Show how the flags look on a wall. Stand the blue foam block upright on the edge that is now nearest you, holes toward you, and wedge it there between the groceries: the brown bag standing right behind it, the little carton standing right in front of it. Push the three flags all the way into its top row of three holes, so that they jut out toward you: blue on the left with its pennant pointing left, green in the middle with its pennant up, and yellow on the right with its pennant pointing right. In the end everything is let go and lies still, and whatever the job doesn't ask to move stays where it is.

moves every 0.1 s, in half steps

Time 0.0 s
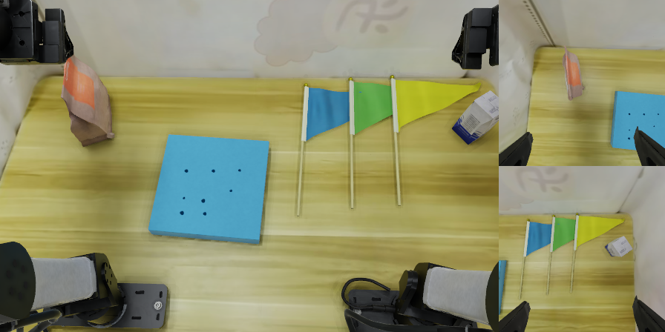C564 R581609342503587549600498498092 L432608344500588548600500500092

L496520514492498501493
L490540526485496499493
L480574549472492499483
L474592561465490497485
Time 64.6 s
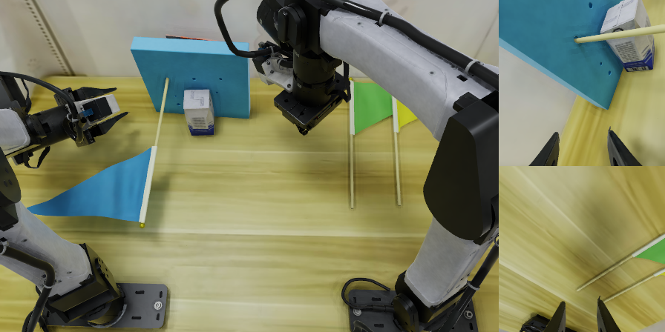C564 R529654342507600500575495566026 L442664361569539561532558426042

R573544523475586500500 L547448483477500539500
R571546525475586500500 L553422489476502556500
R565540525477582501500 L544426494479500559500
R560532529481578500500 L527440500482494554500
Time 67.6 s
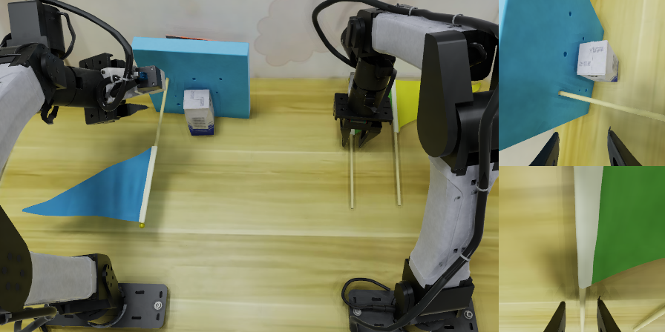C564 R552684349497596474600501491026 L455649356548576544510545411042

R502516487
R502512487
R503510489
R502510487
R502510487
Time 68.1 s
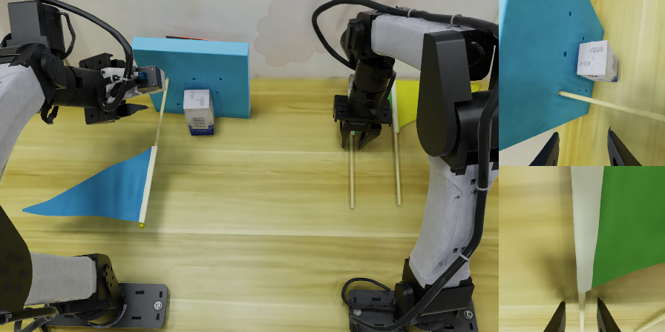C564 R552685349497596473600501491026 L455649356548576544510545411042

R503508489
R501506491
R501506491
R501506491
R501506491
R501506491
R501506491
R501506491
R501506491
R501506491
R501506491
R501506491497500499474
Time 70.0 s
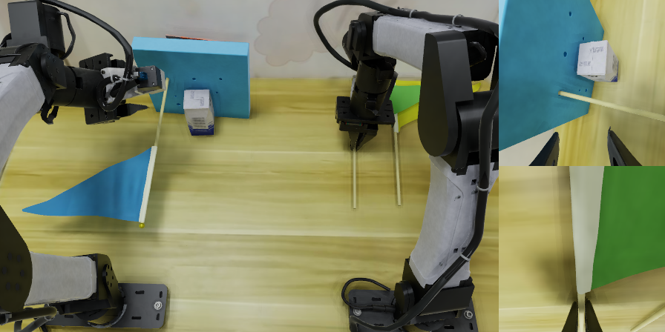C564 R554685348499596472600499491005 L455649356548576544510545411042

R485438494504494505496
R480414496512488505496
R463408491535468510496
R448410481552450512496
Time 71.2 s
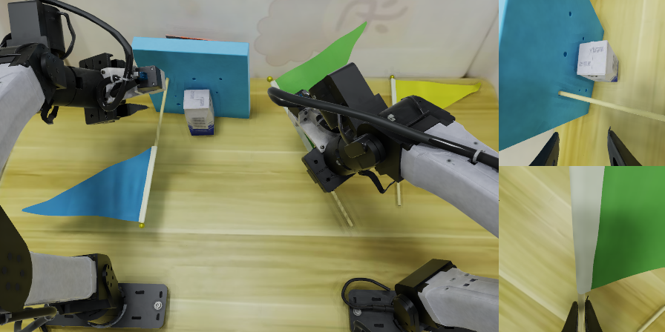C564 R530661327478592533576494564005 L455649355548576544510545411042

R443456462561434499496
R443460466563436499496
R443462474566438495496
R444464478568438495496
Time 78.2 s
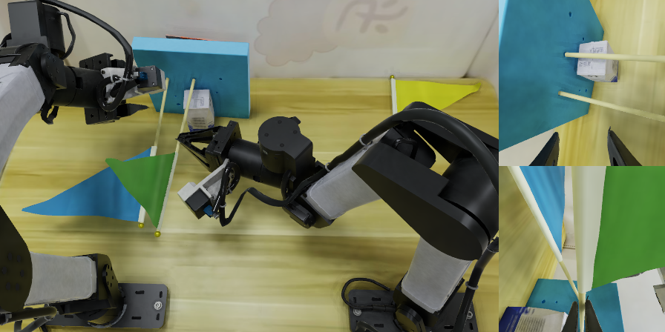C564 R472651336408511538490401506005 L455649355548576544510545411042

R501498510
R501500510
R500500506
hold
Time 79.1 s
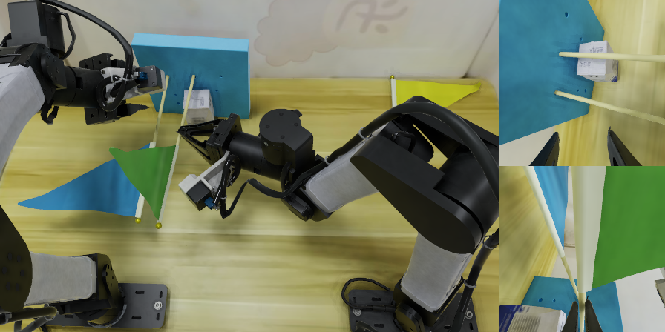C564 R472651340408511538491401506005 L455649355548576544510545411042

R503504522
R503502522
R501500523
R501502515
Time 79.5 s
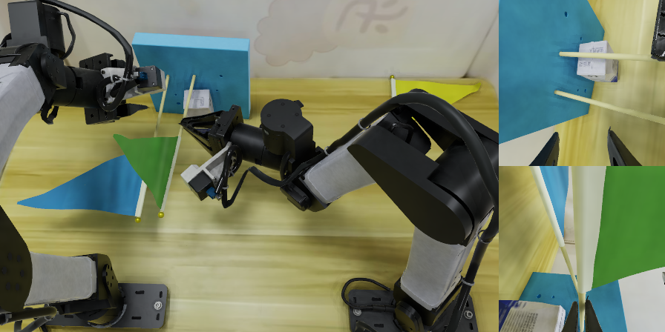C564 R473651344408511538491401506005 L455649355548576544510545411042

R500500506
hold
hold
hold
hold
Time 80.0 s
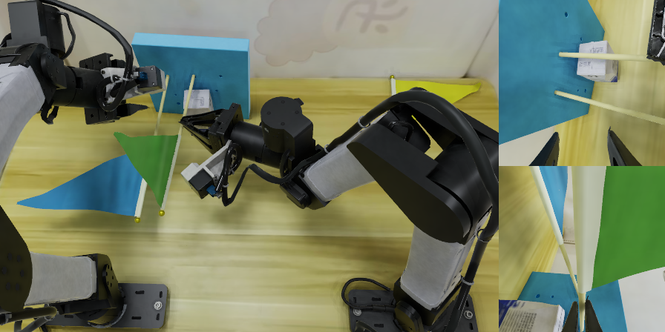C564 R473651344408511538491401506005 L455649355548576544510545411042

hold
R500500500500500500540
R500500500500500500540
R500502500500500500534
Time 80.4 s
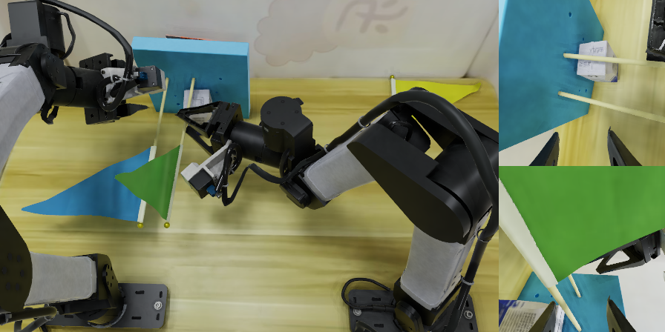C564 R473651344408511538490401506046 L455649355548576544510545411042

R502502499498500501511
R502502499498500501505
hold
hold
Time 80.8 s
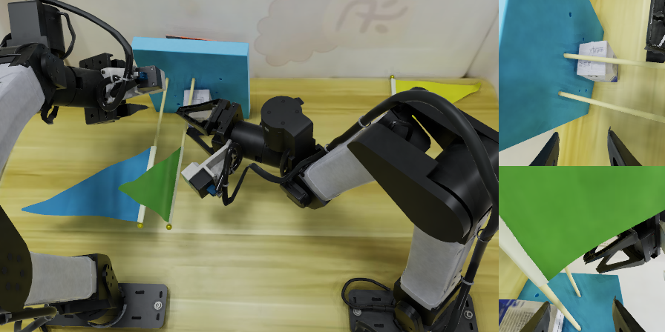C564 R473651344408511538490401506054 L455649355548576544510545411042

hold
R520502489497500490500
R538502481496500482500
R563490475497504478500
R577474473500508479500
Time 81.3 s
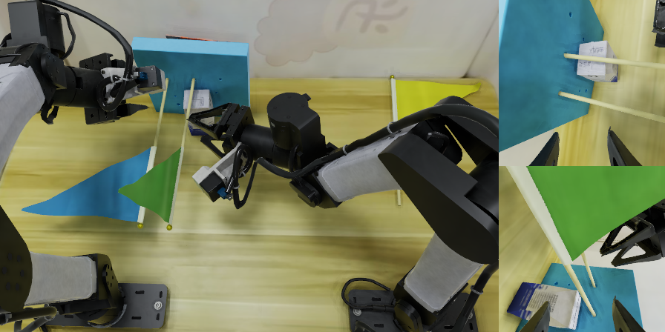C564 R480654342411525538479403514054 L455649355548576544510545411042

R582480480491522484500
R581488490482534491500
R586500506469552495500
R592508516458566501500
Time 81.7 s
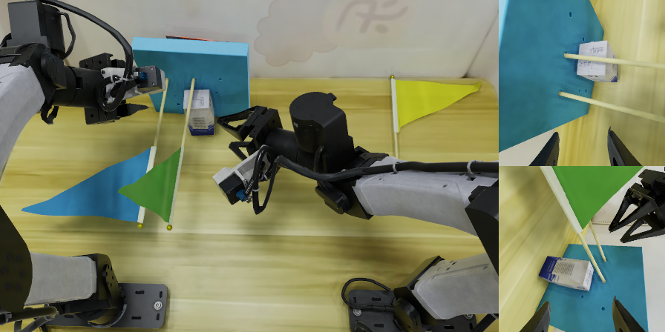C564 R492653340420538547474408530054 L455649355548576544510545411042

R596508523454576507494
R599508527452582507494
R602510528451584510494
R598500531453586511500
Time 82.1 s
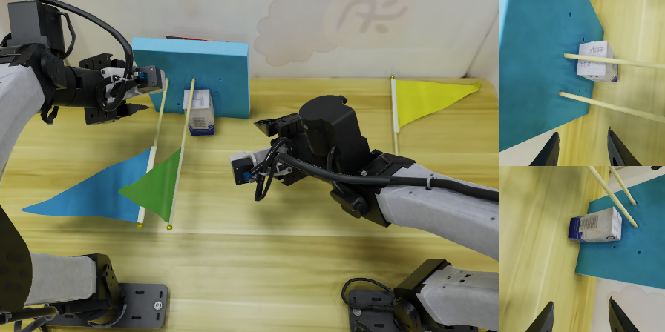C564 R507659341443557559489423563046 L455649355548576544510545411042

R594486537458586514500
R590478538461586515500
R590480536461586515495
R588482532463586514495
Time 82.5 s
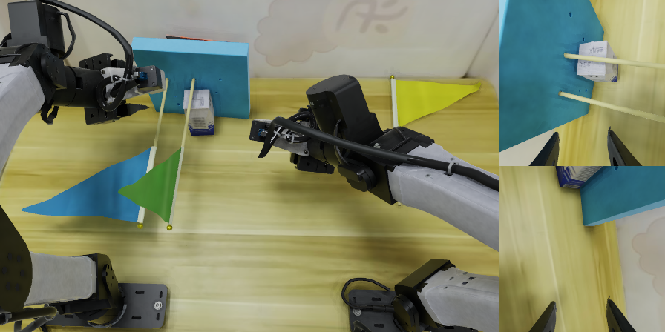C564 R523660345469574559521444580042 L455649355548576544510545411042

R586488531460584513500
R585496527459584511500
R583498528459582509500
R582498526459580509495
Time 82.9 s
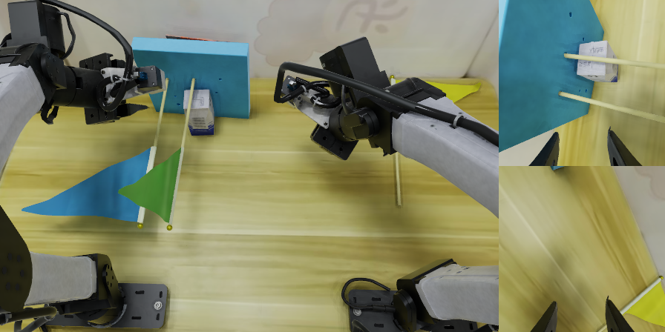C564 R538662348491589544556468576040 L455649355548576544510545411042

R580498525461580509493
R577500523461578509500
R574502522460576507500
R574504522458576507500
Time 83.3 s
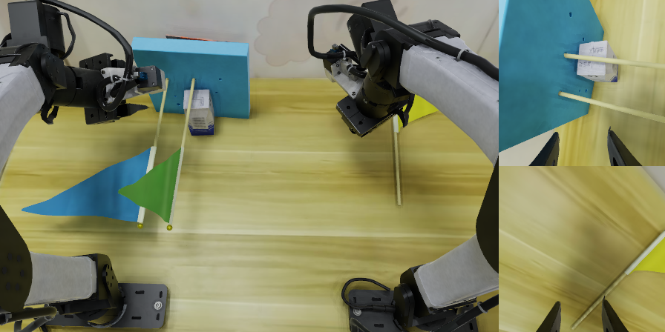C564 R554664350505598518584487552034 L455649355548576544510545411042

R572504521458576507495
R572506521460576507495
R565506519463570508500
R558506517466564505500
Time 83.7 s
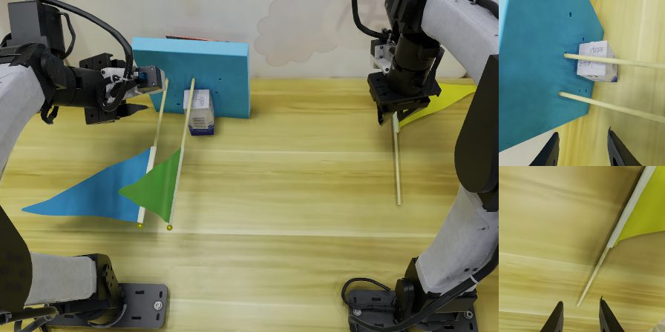C564 R568665352504599489599498517030 L455649355548576544510545411042

R545504515472552505500
R536504514478544503500
R524502509484532503500
R517502507488524502500
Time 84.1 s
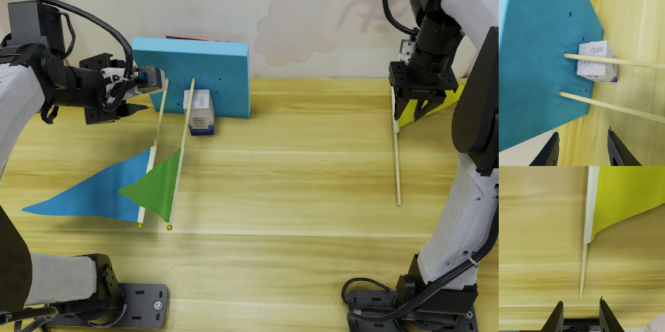C564 R574666354498597475600500494030 L455649355548576544510545411042

R508500504492514501500
R503500501496508501500
hold
hold
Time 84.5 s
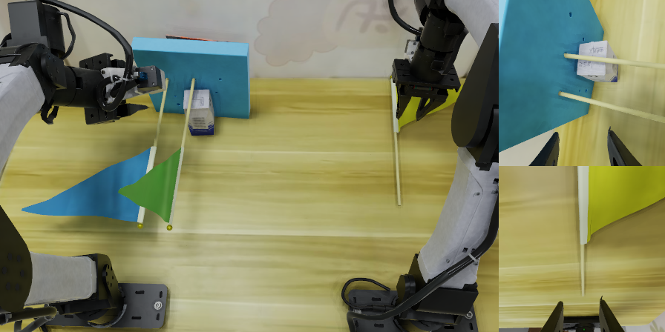C564 R575667354497596474599501489030 L455649355548576544510545411042

hold
hold
R499514498
R501532496
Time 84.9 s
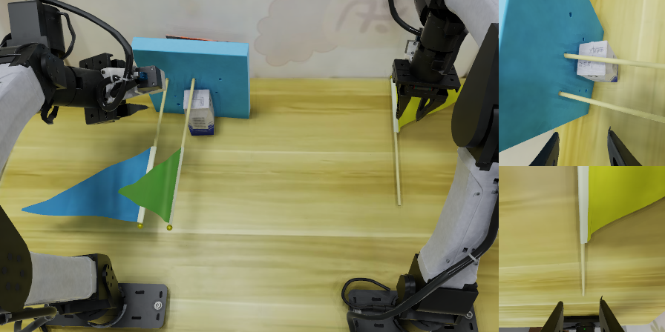C564 R575667354496596474599501489030 L455649355548576544510545411042

R501558491
R500578481
R500574481494500500500
R500566481492500501500
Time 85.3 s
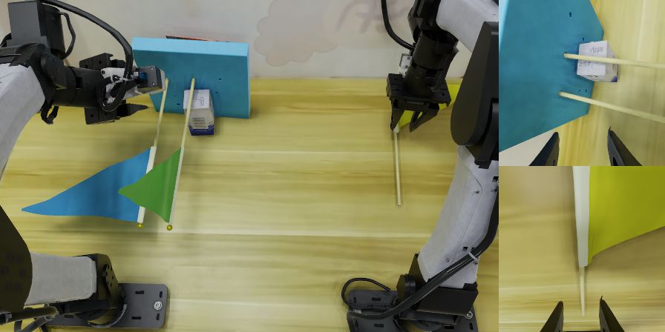C564 R575677354496597474599501489030 L455649355548576544510545411042

R499552485
R499546485
R499538485
R500534487
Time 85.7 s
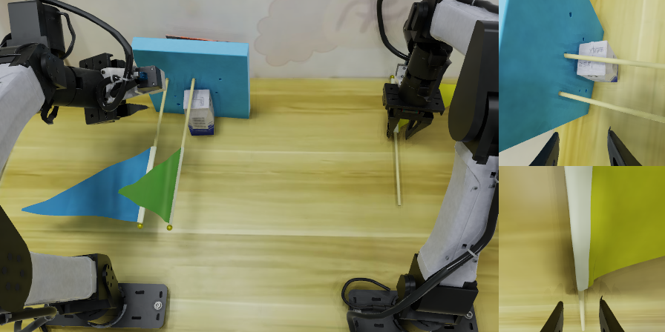C564 R575683354496596474599501489030 L455649355548576544510545411042

R500524487
R500518487
R500512487
R500512487
R500512487
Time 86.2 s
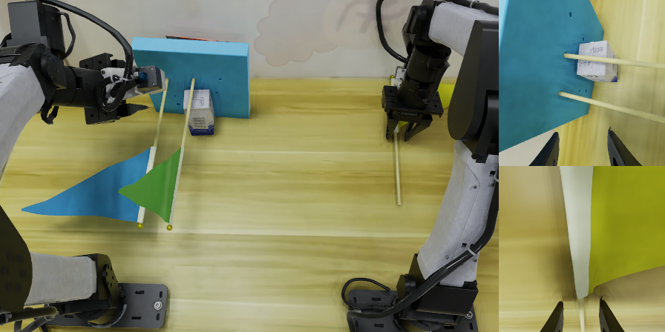C564 R575685353496596473599501488030 L455649355548576544510545411042

R499512490
R499508492
R500506494
R500506494
R500506494
R500506494
R500506494
R500506494
R500506494
R500506494
R500506494
R500506494498500501471
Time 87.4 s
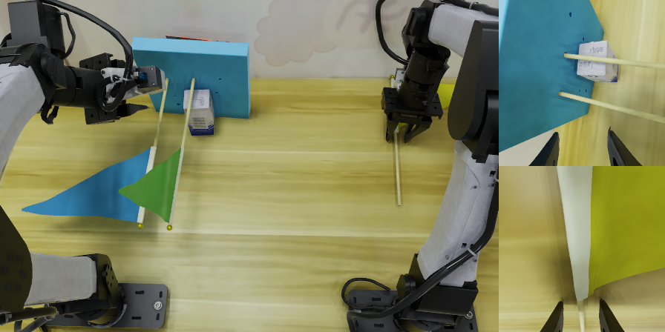C564 R576685353497596473599500488019 L455649355548576544510545411042

R500506494498500501471
R488506495499498504492
R486506496
R486506496
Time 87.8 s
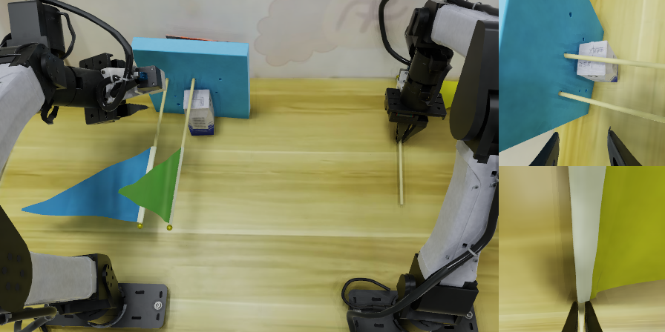C564 R577685353498596473599499488005 L455649355548576544510545411042

R486506496
R486484496 L510482491498496501500
R486464496 L517464482496494499500
R482434497508494499496 L533460472481478500500
R480408502519490494496 L539458477470462499500
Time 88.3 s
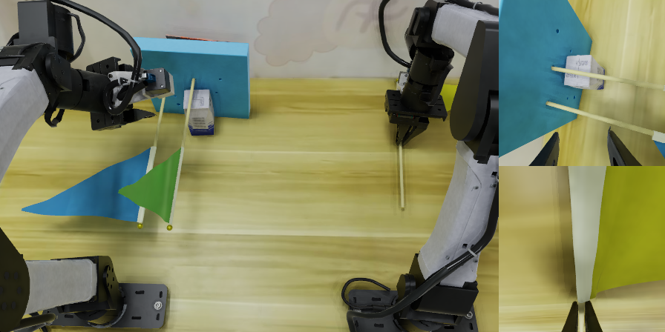C564 R576683350497595470599500488005 L461647350548579537512537408042

R470390499541480484496 L541464483460444500500
R456386489557470475496 L537470486454432500500
R450394476565464468496 L535476484449426500500
R453402473570462463496 L536480486448422500500
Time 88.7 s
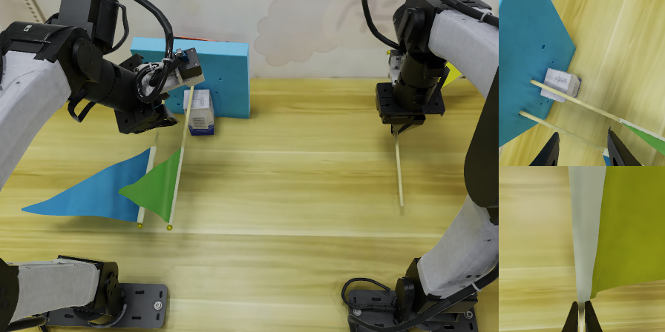C564 R568668348508600500600492502005 L471643343541588525534511406042

R458408467569464459496 L536488488444420502506
R462410466570466458496 L541490489444420502506
R464410468570468458496 L543488490446420501506
R467408469572470457496 L546488487446422501500
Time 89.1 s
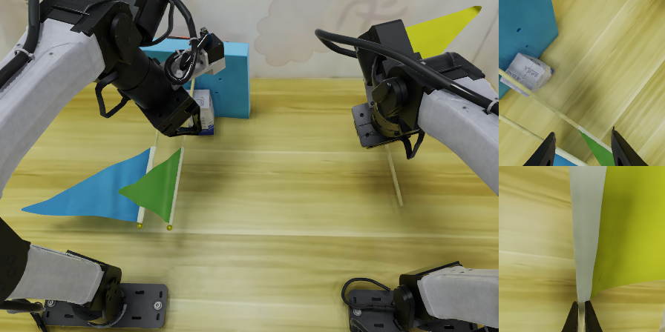C564 R558656342520589541594471518005 L479642337534594506562483424050

R464410472573470459496 L550488486446422501500
R464412472574472463496 L554488485446424501500
R460416469574472468496 L560488483447426498500
R458418467573472472496 L563486480446426496500
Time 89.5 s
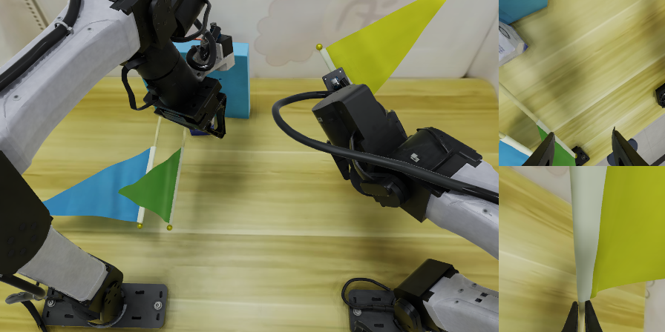C564 R547645337516564575584451524005 L488641332532594489583467456050

R451422466572472476496 L559486481450432495506
R446428465569470480496 L555488482453438497506
R445440465560472485496 L548488486459448497500
R446452465552474485496 L543488490465456497500
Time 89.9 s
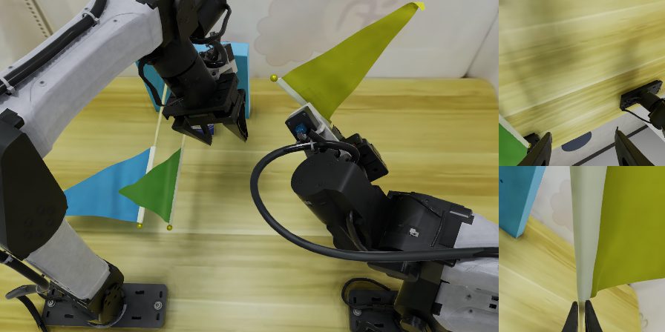C564 R532637331498533594578441523005 L495641329538590477591459489056

R446464465544474488496 L534490495474466498500
R446476465538474488496 L528490497479474499500
R445486467529474491496 L519492500487482500500
R442498471522472491496 L515494506492488501500
